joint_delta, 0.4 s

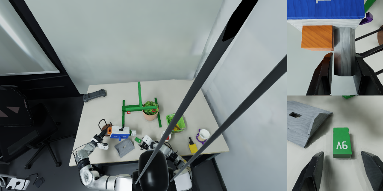R joints -31 -22 40 -4 27 35 12, 287 48 12, 46 73 -50, 85 -53 -1, 52. L joints -21 74 1 38 59 -61 20, 332 294 146, 84 -48 -27, -7 39 -92, 24. Camera -59 41 1023, 62 -3 -78, -6 -100 -1

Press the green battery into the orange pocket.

R490520509546489472506499 L500500500500500500500476
